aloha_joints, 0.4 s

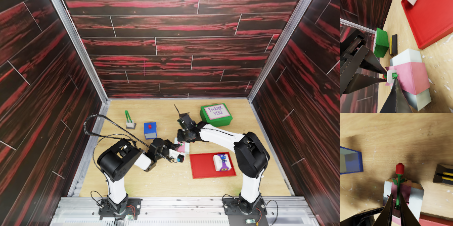R joints 40 110 78 -32 1 41, 349 -12 68, 35 27 -90, 3 -96 -28, 15. L joints -38 105 29 53 15 76, 309 9 54, 54 -76 -37, -48 9 -87, 0. Camera -123 50 883, 64 1 -77, 0 -100 -1
[-0.667, 1.840, 0.514, 0.929, 0.266, 1.335, 0.00, 0.698, 1.912, 1.362, -0.558, 0.020, 0.720, 0.16]

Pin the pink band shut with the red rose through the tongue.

[-0.666, 1.867, 0.514, 0.934, 0.277, 1.336, 0.00, 0.679, 1.895, 1.369, -0.625, 0.023, 0.689, 0.15]
